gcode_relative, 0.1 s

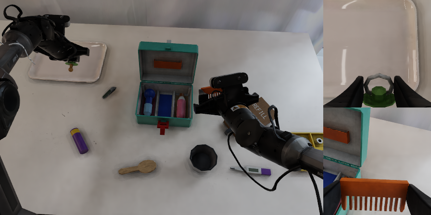R 377 -127 150, 83 18 -53, 23 -97 3, 79. L 524 332 99, 40 -1 -91, -3 -100 0, 35. Camera 6 10 693, 50 2 -87, 5 -100 1

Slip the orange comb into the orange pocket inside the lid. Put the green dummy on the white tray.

T1 G91 G1 X2.7 Y7.8 Z1.2 A0.4 B-0.9 C-0.2 S37.5
T2 G91 G1 X4.6 Y3.6 Z-3.2 A0.2 B-0.1 C-0.1 S0.0
